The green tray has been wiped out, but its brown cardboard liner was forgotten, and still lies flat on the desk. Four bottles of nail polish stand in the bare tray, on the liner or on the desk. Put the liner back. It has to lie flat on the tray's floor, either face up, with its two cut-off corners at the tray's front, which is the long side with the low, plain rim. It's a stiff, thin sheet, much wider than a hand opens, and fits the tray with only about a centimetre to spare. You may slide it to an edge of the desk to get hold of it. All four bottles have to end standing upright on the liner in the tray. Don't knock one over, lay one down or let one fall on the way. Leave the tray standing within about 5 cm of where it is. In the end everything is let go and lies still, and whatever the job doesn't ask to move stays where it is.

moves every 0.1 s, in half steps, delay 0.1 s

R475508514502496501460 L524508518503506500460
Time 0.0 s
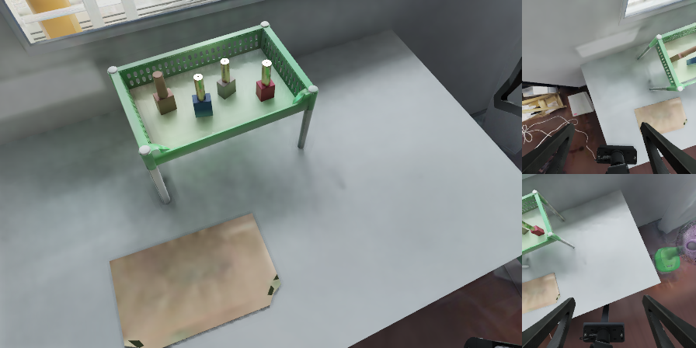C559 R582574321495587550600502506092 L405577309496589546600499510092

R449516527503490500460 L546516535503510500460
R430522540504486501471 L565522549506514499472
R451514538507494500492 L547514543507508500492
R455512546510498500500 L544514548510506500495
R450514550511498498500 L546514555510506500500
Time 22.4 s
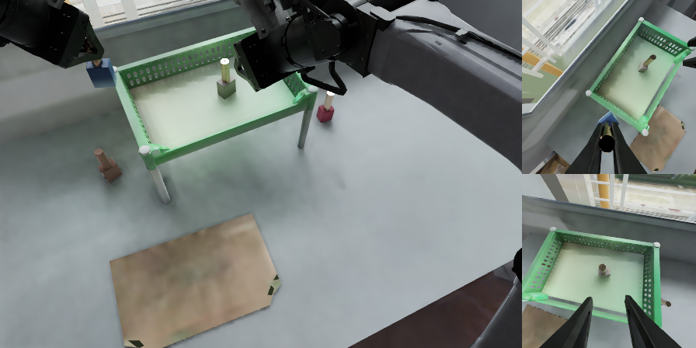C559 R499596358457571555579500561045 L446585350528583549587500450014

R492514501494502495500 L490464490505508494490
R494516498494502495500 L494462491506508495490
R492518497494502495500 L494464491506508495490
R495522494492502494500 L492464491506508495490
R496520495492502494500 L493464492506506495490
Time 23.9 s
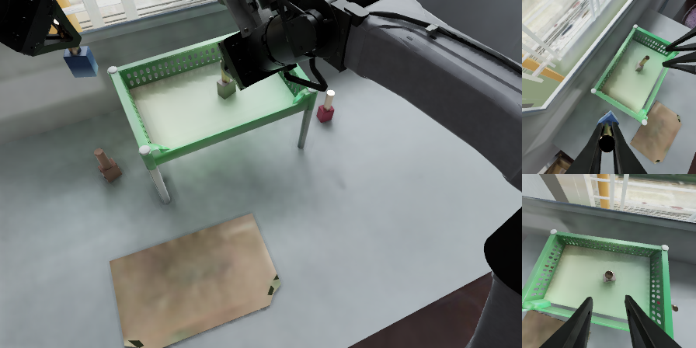C559 R494597359458573554580501560045 L442579349532581549584499446014

R501504498
R501504498
R501504498
R501504498
R501504498
R501504498
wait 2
R499496502
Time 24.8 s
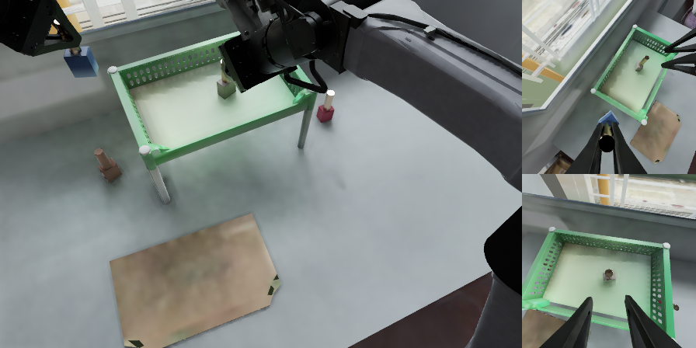C559 R495599359459574554580501560045 L443579349532581549584499446014

R499496502
R499496502
R499496502
R499496502
R499496502
R499496502
R489514514
R481528526
R473538535
R477530530
R476514532
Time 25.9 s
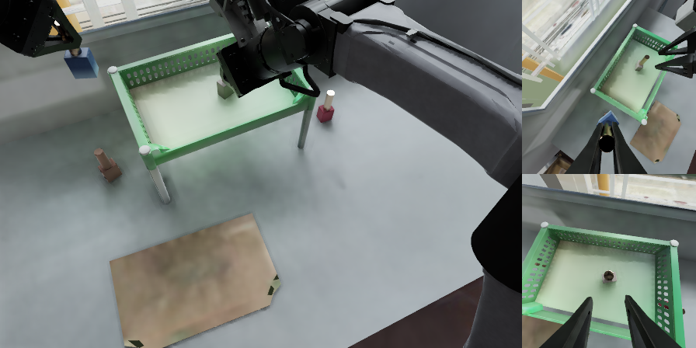C559 R493605360460576552580501560045 L442579348532581548584499446014

R476494532508500506500
R475490534511500506500
R476496532508500506500
R479498527506500505500
R482494524506500505500
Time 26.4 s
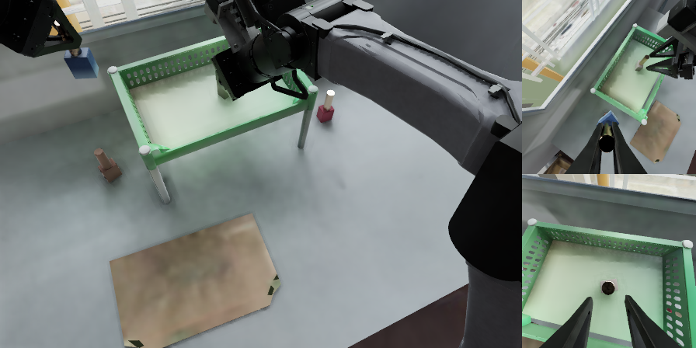C559 R491609363460576551580501560045 L442579348532581548584499446014

R482492524508500506500
R481492526508500506500
R479494527508500506500
R482494524506500505500
R486490519506500505500
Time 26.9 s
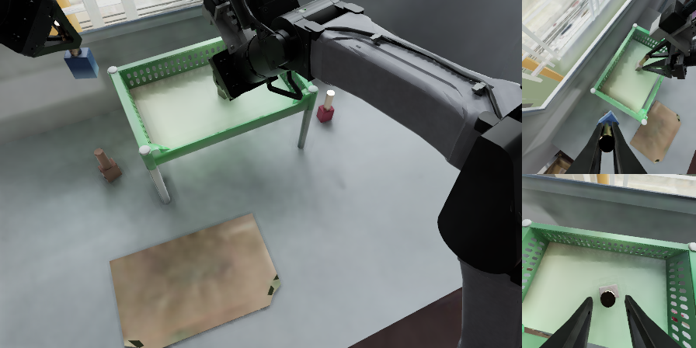C559 R490611365460576552580501560045 L442579348532581548584499446014

R487486518506500505500
R488482516506500505500
R488482516506500505500
R488484516506500505500
R490490513505500504500
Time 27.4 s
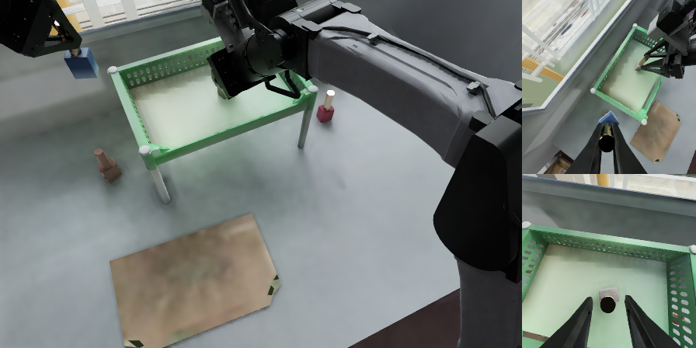C559 R489610366460575552580501560045 L442579348532581548584499446014

R494496508
R498498503
hold
hold
hold
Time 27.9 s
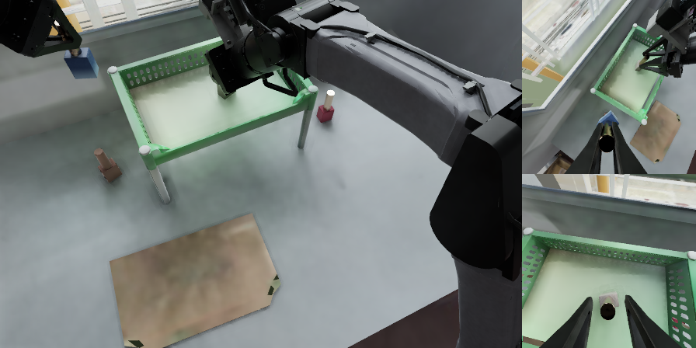C559 R488610367459574554580501560045 L442579348532581548584499446014

R500498500500500500462
R500498500500500500462
R500498500500500500480
R500500500500500500493
R500498500500500500493
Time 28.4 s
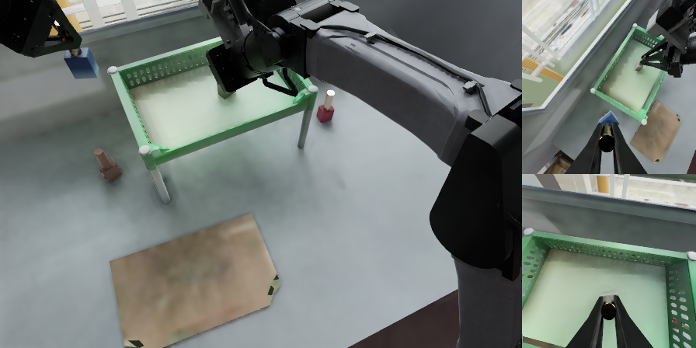C559 R488610367459574554580501560015 L442579348532581548584499446014

R500500500500500500493
R521462486500504500490
R542424471500506500490
R561414456500508500490
R579404439502510501490
R591402433503512502490
R581432449502512501490
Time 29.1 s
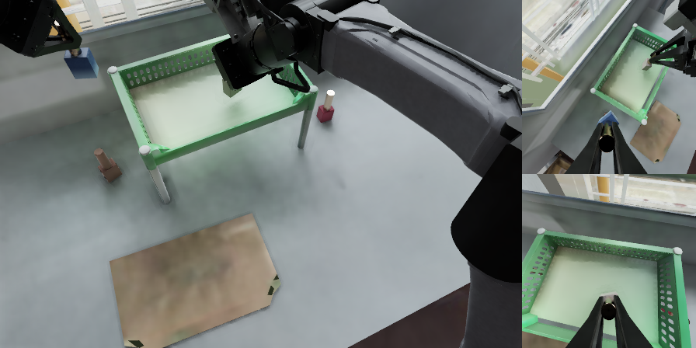C559 R493602362459573554580501560015 L442579348532581548584499446014

R582454452498514499490
R584470448495514496490
R594472438494514495490
R580464447498512496490
R584462448501514498490
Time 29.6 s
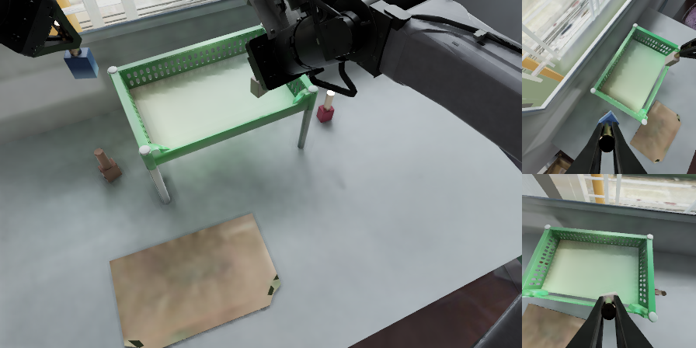C559 R504594355461573556583501556015 L442579348532581548584499446014

R588476444500514497490
R601488436497516498490
R582488452498514499490
R572510461500514500490
R565540471498514499490
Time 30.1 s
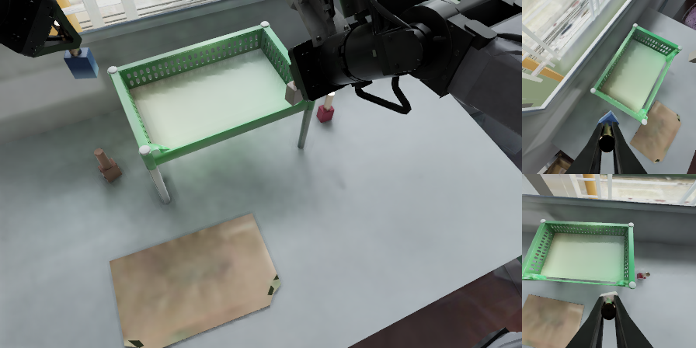C559 R517591348464573558586501551015 L442579348532581548584499446014

R571566473498514499490
R554540485504512501490
R545528494509512504490
R537522501515510506490
R546540499515512506490
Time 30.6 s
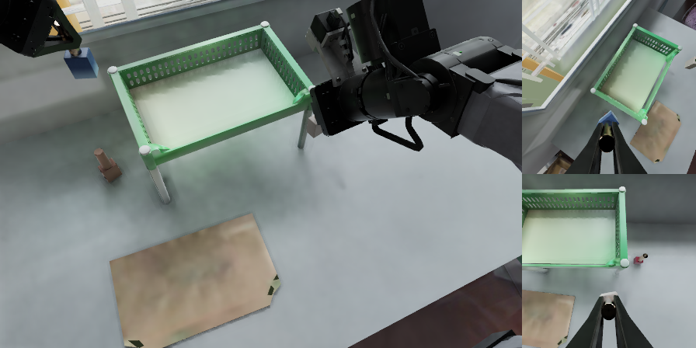C559 R527605343470577556589501546015 L442579348532581548584499446014

R538530499512510504490
R536530502512508504490
R536528505515508506490
R544548501514510505490
R535532497512508504490
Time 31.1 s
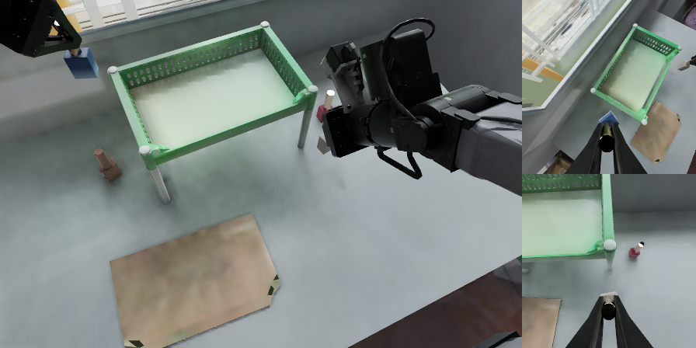C559 R534618343473577558591501541015 L442579348532581548584499446014

R527528501514506505490
R525528506516506505490
R528532503512506504490
R523538500509504502490
R515536504509502502490
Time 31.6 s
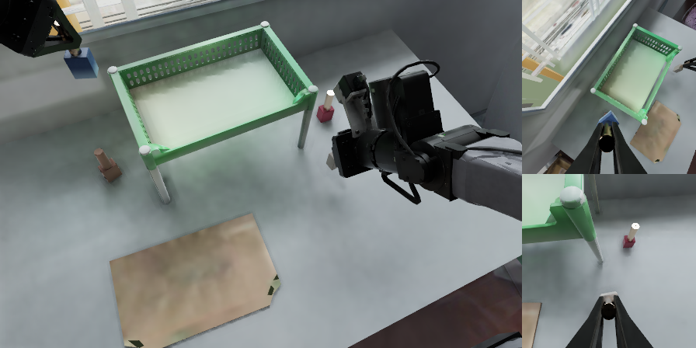C559 R539629342476576561593501536015 L442579348532581548584499446014

R512538501507502500490
R514540498
R511532498
R511528498
R511520496
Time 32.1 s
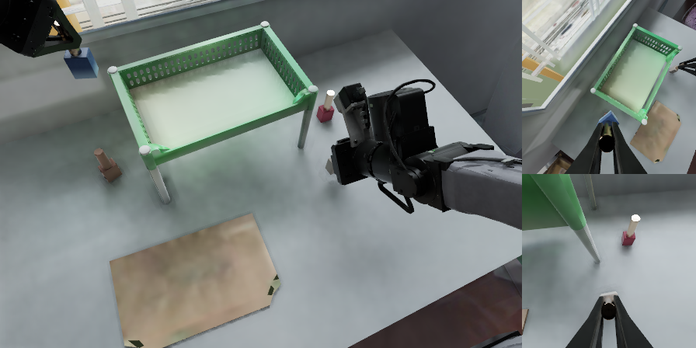C559 R540635343476574563594501535015 L442579348532581549584499446014

R512520494
R512520494
R512526494
R512530491
R510528490
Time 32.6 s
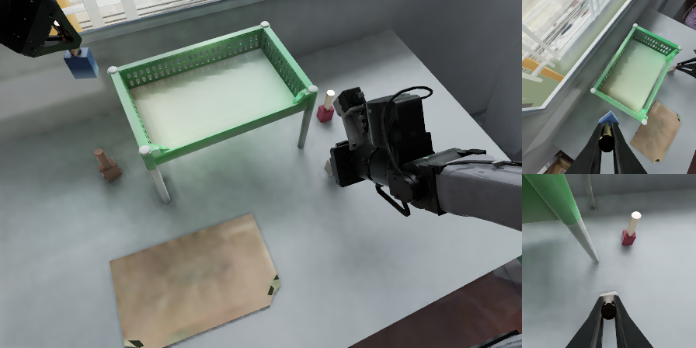C559 R540637344476573563594501535015 L442579348532581549584499446014

R510520490
R510514490
R510510490
R511512488
R511512488
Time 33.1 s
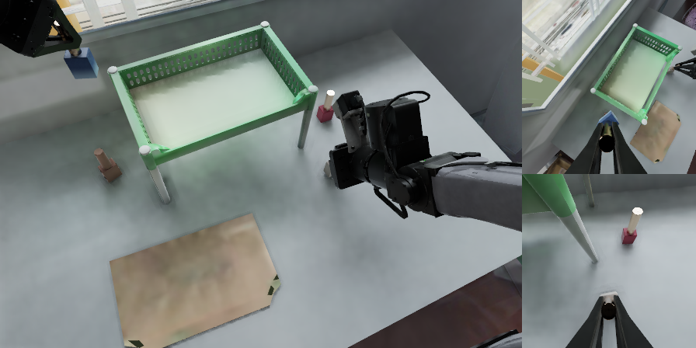C559 R540639344476573564594501535015 L442579348532581549584499446014

R510510490
R504500495
R502500494
R502502494
R502502494
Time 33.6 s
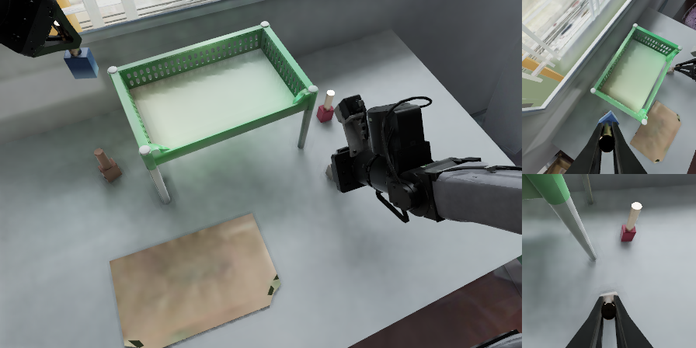C559 R541640343476573564594500535015 L442579348532581549584499446014

R502502494
R502502494
R502502494
R502502494
R502502494
R501502496
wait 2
R500502497497502500532
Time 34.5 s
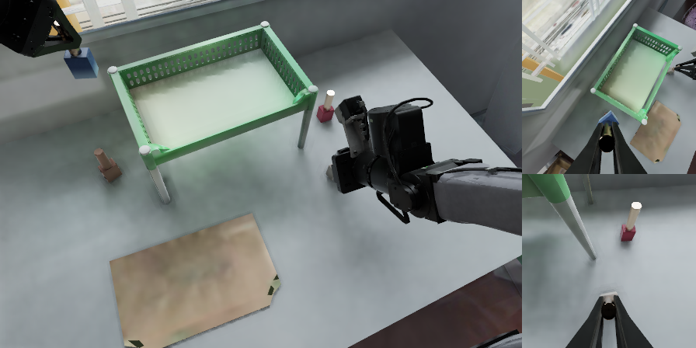C559 R541640343476573564594500535015 L442579348532581549584499446014

R500502497497502500532
R501500498499502502523
R499496502
R498494506
R498494506
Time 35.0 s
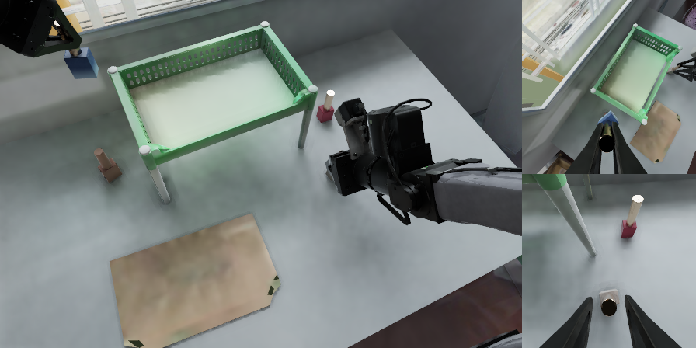C559 R542641342477574563594500535045 L442579348532581549584499446014

R501470473505494496500
R504446438506488489500
R491450416507476480500
R478472410509468472500
R482512434502474471500
R476534439498474466500
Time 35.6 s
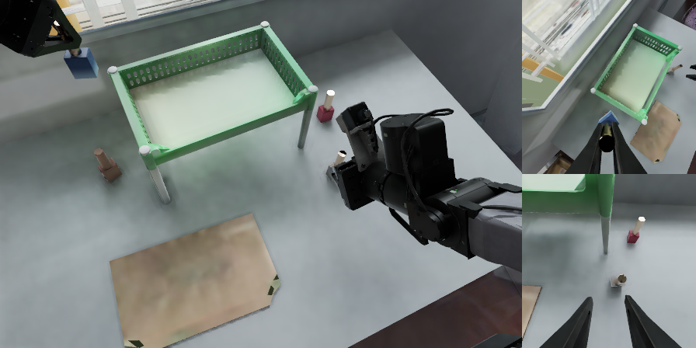C559 R539631331472570566589494545045 L442579348532581549584499446014

R464528448502474464500
R467516460506478469500
R458514466509476469500
R455510473511474466500
R438512476513470462500
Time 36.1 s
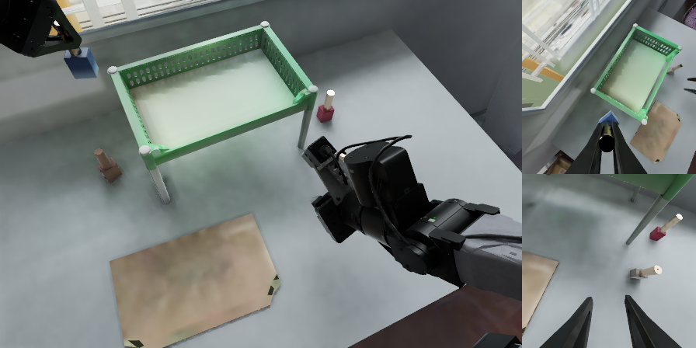C559 R530635321472574561578480560045 L442579348532581549584499446014

R426516479513468460500
R445508496511478468500
R443500499513480470460
R437500497514478468460
R446504499513480470476
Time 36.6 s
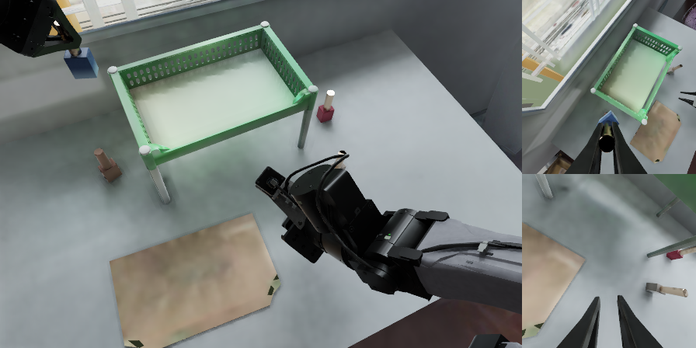C559 R517637315472575559559465572013 L442579348532581549584499446014

R440508493511476468500
R438508493513476467500
R445508496512480471500
R436510492513476470500
R437512490514474465500
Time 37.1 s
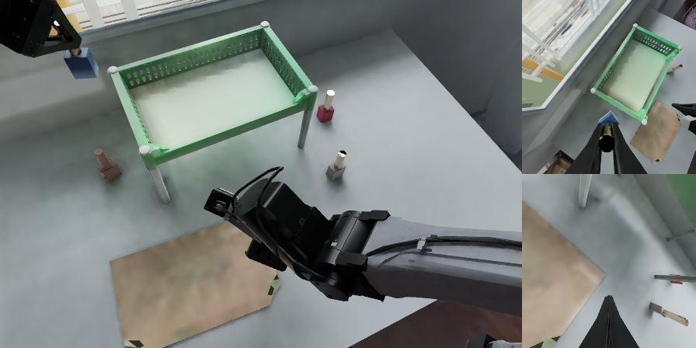C559 R504637312472576559541454579000 L442579348532581549584499446014

R445512493511478468500
R436514495513474467500
R437516497513474462500
R447518500513478467500
R440522500513474467500
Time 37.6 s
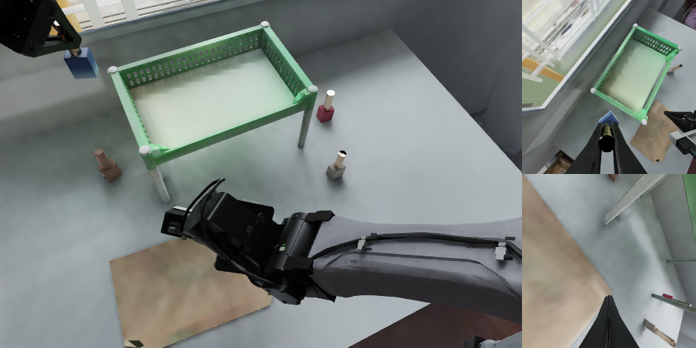C559 R490638310473576559521445581000 L442579348532581549584499446014

R440524507513472462500
R446524509513476467500
R443526509513474467500
R451528508511474466500
R446528512511476466500
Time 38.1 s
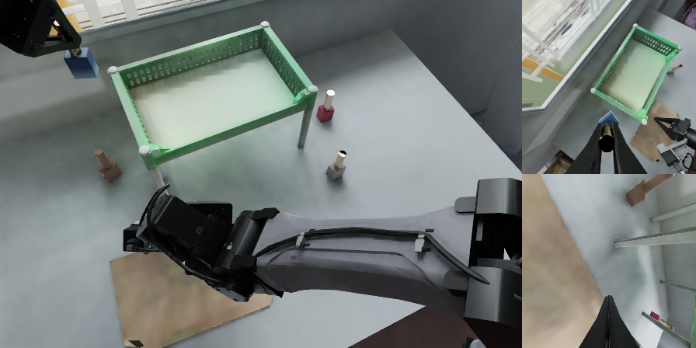C559 R478639310473577558501440580000 L442579348532581549584499446014

R465526506509482472500
R473528502508484473500
R479528502506486475500
R474528505508486476500
R476528505507486478500
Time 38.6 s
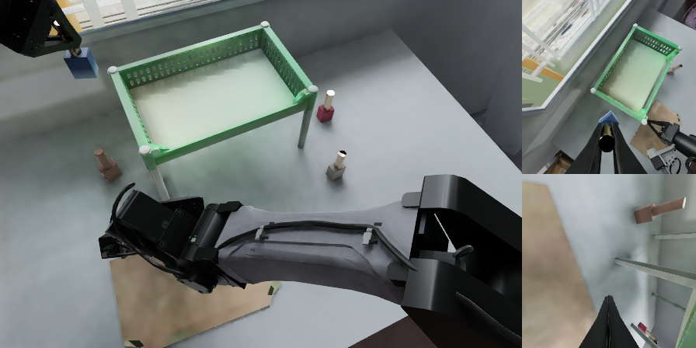C559 R470641312474577558487438577000 L442579348532581549584499446014

R480528503507488478500
R482528501506490479500
R482528501506490482500
R484530501506490482500
R487530500506492482500
